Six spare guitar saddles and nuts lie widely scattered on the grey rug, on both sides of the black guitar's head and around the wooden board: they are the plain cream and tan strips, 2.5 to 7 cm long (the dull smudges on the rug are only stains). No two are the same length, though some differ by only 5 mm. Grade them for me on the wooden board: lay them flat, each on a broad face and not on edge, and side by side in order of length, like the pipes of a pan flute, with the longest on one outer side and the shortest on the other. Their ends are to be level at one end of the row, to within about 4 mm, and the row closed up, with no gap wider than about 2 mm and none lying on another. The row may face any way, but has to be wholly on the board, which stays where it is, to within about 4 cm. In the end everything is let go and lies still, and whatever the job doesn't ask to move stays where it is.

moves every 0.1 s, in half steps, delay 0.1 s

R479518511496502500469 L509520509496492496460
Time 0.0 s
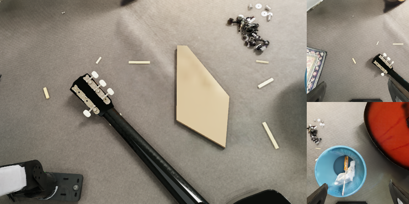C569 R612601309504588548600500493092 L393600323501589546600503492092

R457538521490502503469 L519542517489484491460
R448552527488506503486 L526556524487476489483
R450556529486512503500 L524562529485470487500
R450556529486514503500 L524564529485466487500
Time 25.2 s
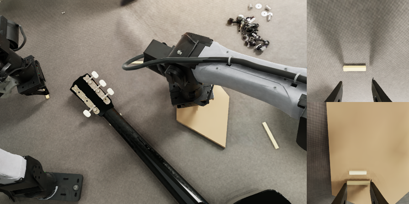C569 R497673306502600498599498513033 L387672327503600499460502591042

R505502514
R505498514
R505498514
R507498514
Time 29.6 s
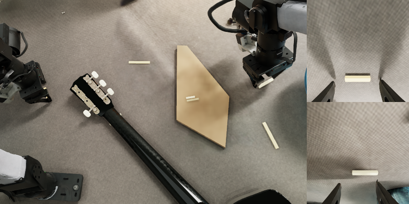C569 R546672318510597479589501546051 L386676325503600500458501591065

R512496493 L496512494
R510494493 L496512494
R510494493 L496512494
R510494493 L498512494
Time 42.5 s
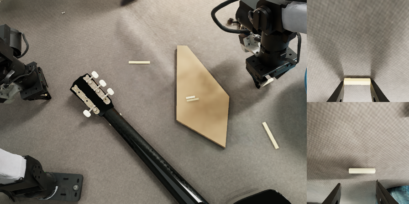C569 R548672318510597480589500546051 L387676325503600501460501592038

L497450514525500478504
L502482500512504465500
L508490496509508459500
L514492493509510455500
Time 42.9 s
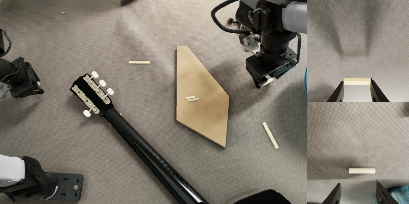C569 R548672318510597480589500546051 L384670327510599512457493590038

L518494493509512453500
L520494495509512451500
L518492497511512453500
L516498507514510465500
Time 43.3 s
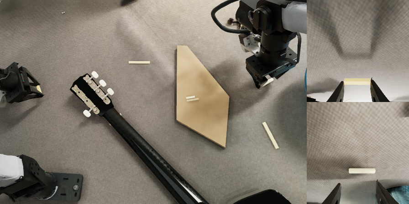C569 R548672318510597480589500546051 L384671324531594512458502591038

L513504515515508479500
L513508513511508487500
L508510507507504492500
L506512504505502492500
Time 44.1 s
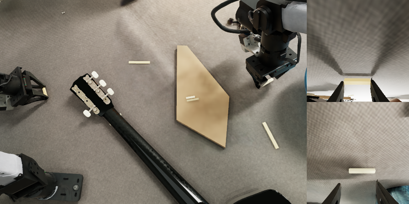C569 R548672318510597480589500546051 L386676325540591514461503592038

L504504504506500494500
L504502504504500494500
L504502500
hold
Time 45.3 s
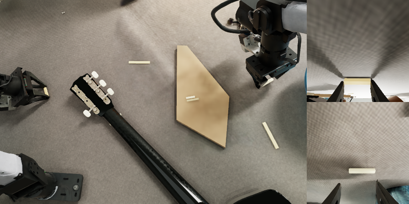C569 R548672318510597480589500546051 L386676325543589516462502592038

L500502498500500500529
L498500500500500502515
hold
hold
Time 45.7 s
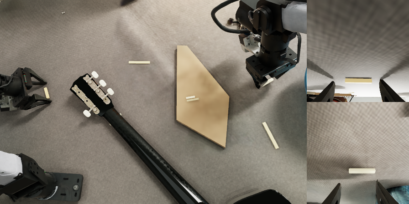C569 R548672318510597480589500546051 L387677325544588515462503592065

hold
L491462515515500509500
L484426527529500516500
L487430523520500525500
L495452514504500530500
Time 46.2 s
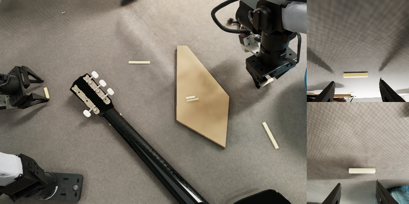C569 R548672318510597480589500546051 L385673326540589520462496592065

L502484502486498531500
L502492500480494533500
L496488504480492537500
L493484508480492537500
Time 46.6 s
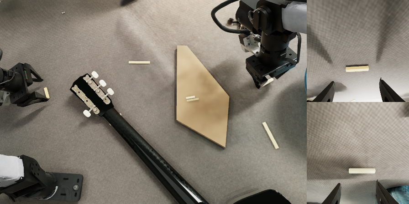C569 R548672318510597480589500546051 L387672325526596513464497593065

L491486511480492537500
L491492509478492537500
L491490511488492529500
L489486515497494518500
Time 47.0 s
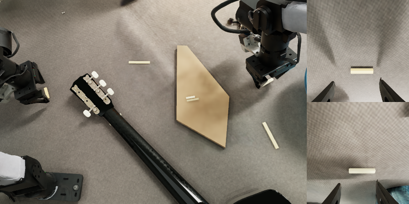C569 R548672318510597480589500546051 L387673323509600499464504593065

L491482517503494510500
L495482516504498506500
L499482516
L501482516
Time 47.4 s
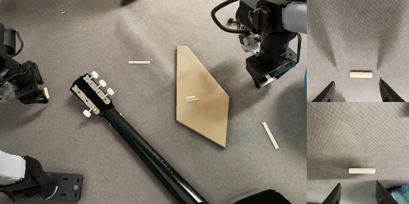C569 R548672318510597480589500546051 L386673323504600498461504592065

L503484514
L503490510
L502494504
L500496502
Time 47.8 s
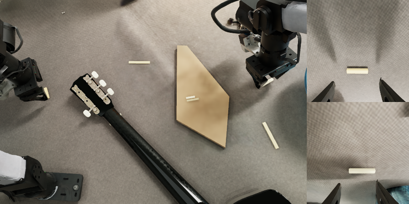C569 R548672318510597480589500546051 L386671325503600499461502592065

L500496502
L500496502
L500496502
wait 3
L502504498
L502512498
L504520494
L503526490498502500500
L505528482
L503530482494502498500
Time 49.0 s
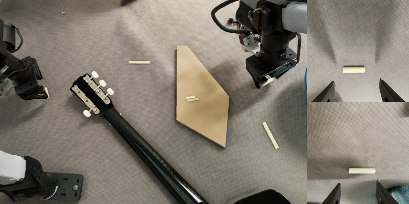C569 R548672318510597480589500546051 L386672327502600501462500592065

L503534484494502498500
L503536484494502498500
L503540480492502499500
L503538478490502497500
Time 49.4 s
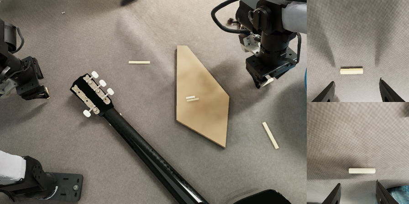C569 R548672318510597480589500546051 L386673328502600503462498592065

L504534476488502497500
L503528478490502499500
L503526480492502499500
L503526480492502499500
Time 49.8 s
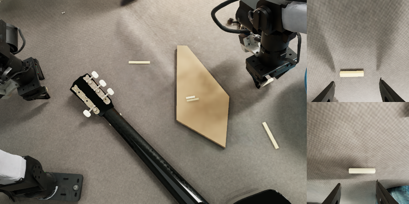C569 R548672318510597480589500546051 L386674327502600503462498592065

L503526480492502499500
L503522482492502499500
L501512488
L500506496
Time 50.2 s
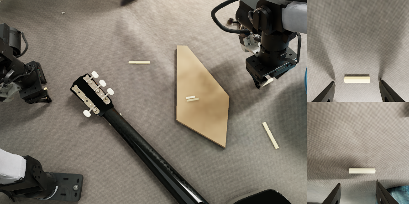C569 R548672318510597480589500546051 L386677325503600499462502593065

hold
hold
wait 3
L500502498500498500494
L500504500500498500494
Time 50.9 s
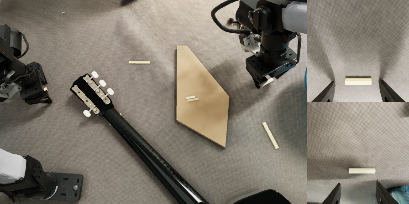C569 R548672318510597480589500546051 L387677325503600499463502593064

L500502500500498500488
L500502500500498500488
L500500498500498500488
L500500498500498500488
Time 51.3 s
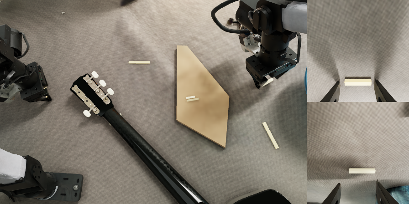C569 R548672318510597480589500546051 L386678325503600499463502593048

L500500498498498498488
L500500498498500498488
L502500500500500500488
L502500500500500500488
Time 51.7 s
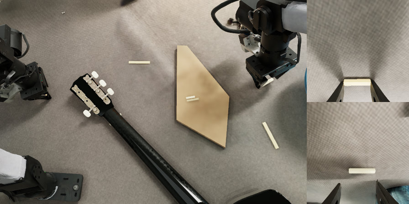C569 R548672318510597480589500546051 L386678325503600499463502593038

L499462512514500501494
L496422526530500504494
L518398525528514504494
L541390513518526505504
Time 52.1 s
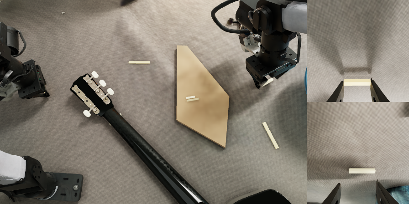C569 R548672318510597480589500546051 L386673326502600505463496593038

L565406508510540505500
L575410517512546505500
L579424515512546505500
L579440513512544507500
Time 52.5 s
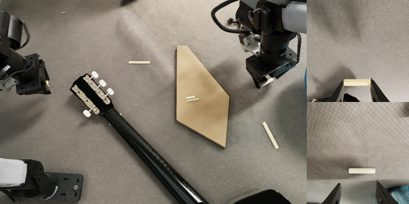C569 R548672318510597480589500546051 L398661323502600504482497598038

L561454512512534505500
L561462510512532505500
L567466510512534503500
L565468508512532503500
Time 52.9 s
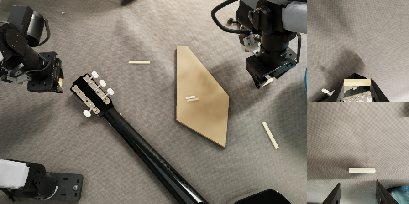C569 R548672318510597480589500546051 L410658322501600503502497600038

L567470508510532503500
L572472505508534503500
L569474508508530501500
L570480506506532502500
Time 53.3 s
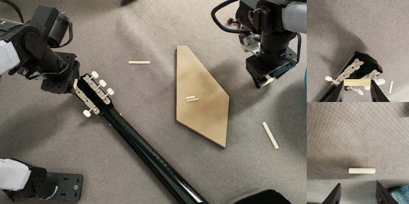C569 R548672318510597480589500546051 L422657320501600503520497598038

L574482503506534502500
L570482506506532502500
L572482503506532502500
L578482503506534502500
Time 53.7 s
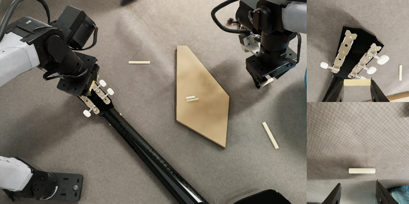C569 R548672318510597480589500546051 L434657318500600502536498593038

L572482505506532500500
L574482503504534500500
L578482501504536500500
L576484501506534498500
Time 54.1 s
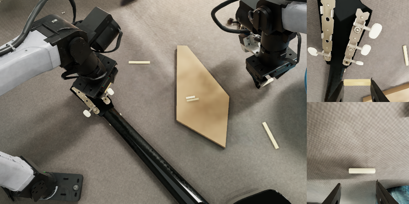C569 R548672318510597480589500546051 L445657316499600500551500586038

L578488501504534498500
L582490499504536498500
L576492501504534498500
L578494497502536498500
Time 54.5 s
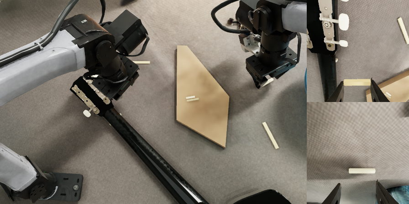C569 R548672318510597480589500546051 L457658314498600500566501575038

L584496497502538496500
L580496497504534496500
L582498493502536496500
L586498495502538494500
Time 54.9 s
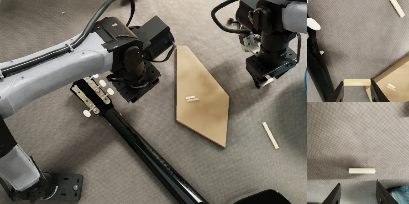C569 R548672318510597480589500546051 L469660312497600499578503563038

L580498495502534494500
L582500491500536494500
L587500488498538494500
L584498491498536494500
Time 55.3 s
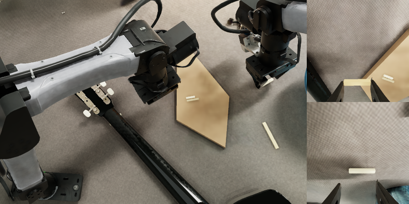C569 R548672318510597480589500546051 L480663311496600499587504549038

L583500487498538494500
L581500489499538492500
L581500489499536492500
L556496490500526494500
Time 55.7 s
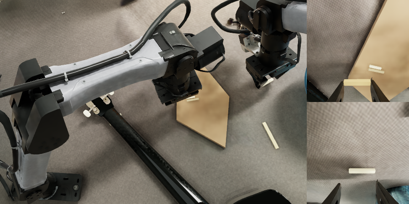C569 R548672318510597480589500546051 L492665309496600498594505533038

L546502493499522492500
L538504496499520492500
L540508493498520494500
L538508492498520494500
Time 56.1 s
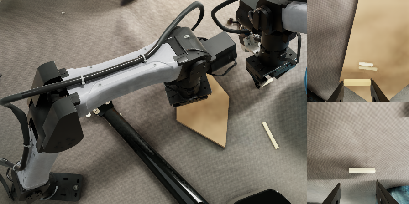C569 R548672318510597480589500546051 L496668308495600497597505524038

L536504494499518492500
L534500494499516492500
L534498496499514492500
L530494496501512492500
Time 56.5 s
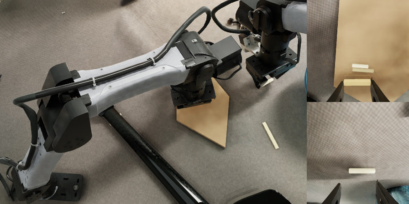C569 R548672318510597480589500546051 L499671307495600496598506517038

L526498494501508492500
L524500496501506492500
L522500497500506494500
L516500495500506496500
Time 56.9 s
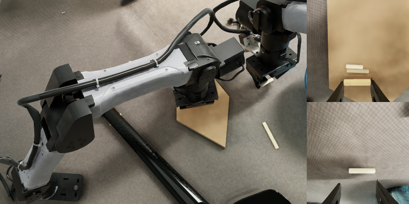C569 R548672318510597480589500546051 L500672307496600497599505515038

L516498495500506494500
L516492495500506494500
L516492495500504494500
L516492495500504494500
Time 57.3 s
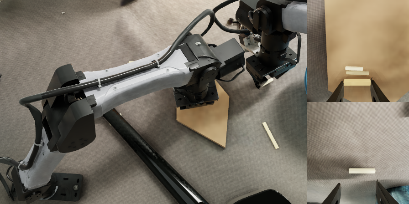C569 R548672318510597480589500546051 L500673307495600497599505515038

L514492497500504494500
L512492499
L510492501
L508492503
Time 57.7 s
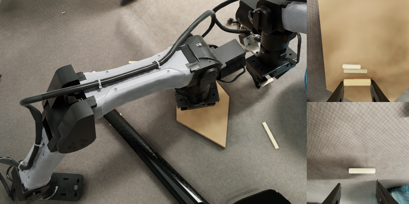C569 R548672318510597480589500546051 L501673306496600496599504513038

L506494504
L502496502
hold
hold
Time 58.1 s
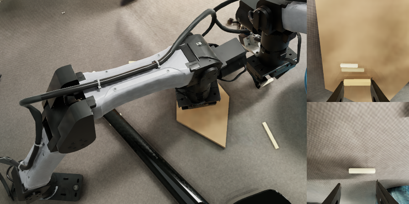C569 R548672318510597480589500546051 L502672306498600496599503513038

L496502504500502502500
L493504508500504502500
L493504508
L491508509
L489510511
L489512509
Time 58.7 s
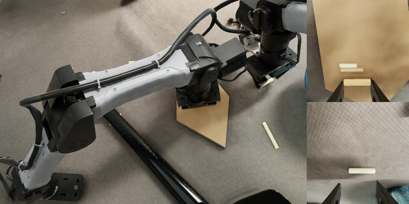C569 R548672318510597480589500546051 L502672306498600497599502510038

L486514507498500506500
L484512507498498506500
L484512507498498506500
L484512505498498506500
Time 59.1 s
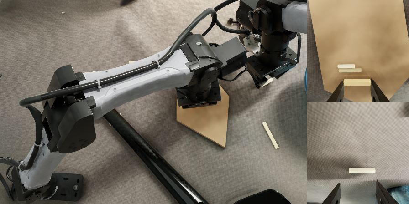C569 R548672318510597480589500546051 L503672306499600497600502509038

L484512505498498506500
L486512505498498506500
L488510507
L490508505
L494502504
hold
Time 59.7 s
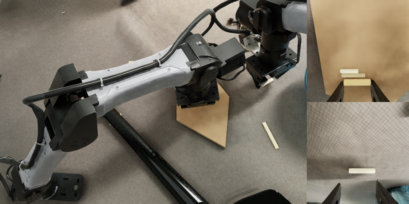C569 R548672318510597480589500546051 L502673307497600496599504510038

hold
hold
L496500500
L494500498498502502500
L492500499
L494500498
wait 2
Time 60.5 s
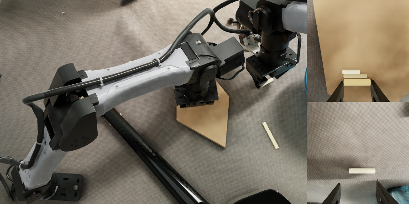C569 R548672318510597480589500546051 L501673307496600496599504509038

hold
R500500500500500500521 L498500498500500500519
R500500500500500500521 L498500498500500500519
R500500500500500500510 L498500498500500500511
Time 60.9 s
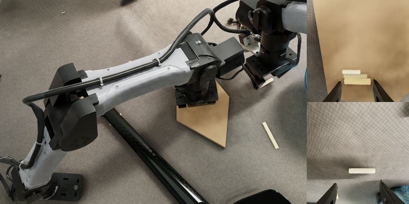C569 R548672318510597480589500546067 L501674307496600495599505509050

hold
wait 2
L504468502504500494500
L510440503507500488500
L514428507509500483500
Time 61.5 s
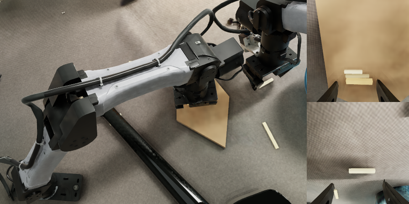C569 R548672318510597480589500546072 L500673307495600495599505509056

L496422526509504483500
L471428542505506490500
L455442553504508494500
L446458558502510496500
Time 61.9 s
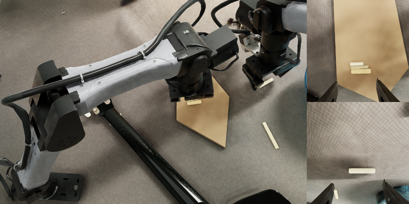C569 R548672318510597480589500546072 L498665311500600497600501508056

L443468556502512496500
L443472554502514496500
R502504502 L445474556504516496500
R502508502 L445474556504516496500
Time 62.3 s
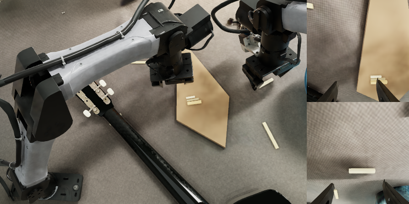C569 R548672318510597480589500546072 L486664320497600496600503506056

R504512504 L446474558504516494500
R506516504 L446478560504516494500
R510520501 L446482562504516494500
R510522499 L450486559506516494500
